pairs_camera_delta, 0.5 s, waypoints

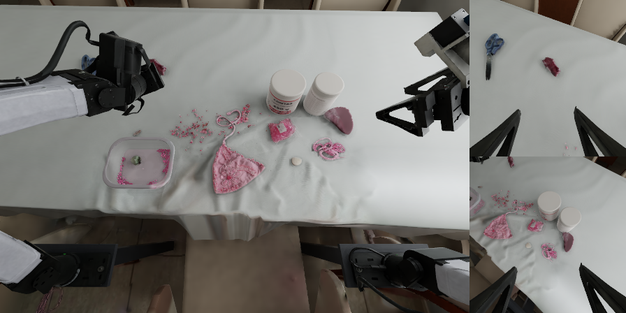R 304 -101 353, -37 -16 91, 80 -55 23, 88. L -271 -226 562, -18 -48 86, 94 -35 0, 78. Camera 554, -1 -37 -93

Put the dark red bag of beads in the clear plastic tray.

R: position x=+0 y=+0 z=+0 rotation rx=+0.0 ry=-0.1 rz=-0.1 grip=+1 | L: position x=-4 y=-73 z=+41 rotation rx=+4.8 ry=-6.6 rz=-6.9 grip=+6
